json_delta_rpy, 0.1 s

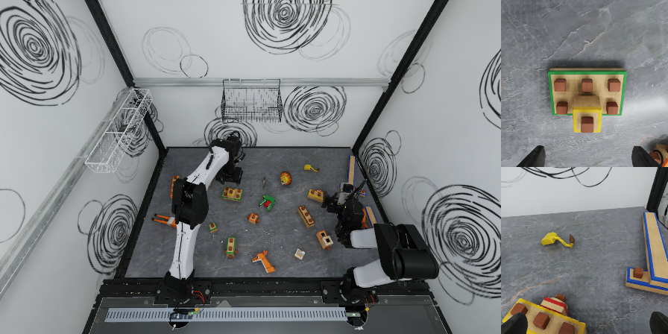R 368 -326 96, 96 -8 -28, -9 -100 -3, 92. L 420 149 109, 6 -2 -100, -20 -98 1, 64. Camera -126 65 886, 64 -1 -77, 0 -100 1

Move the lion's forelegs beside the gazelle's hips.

{"left": {"position": {"x": -0.5, "y": 0.1, "z": -0.6}, "rotation": {"roll": 0.1, "pitch": 0.1, "yaw": 0.0}}}
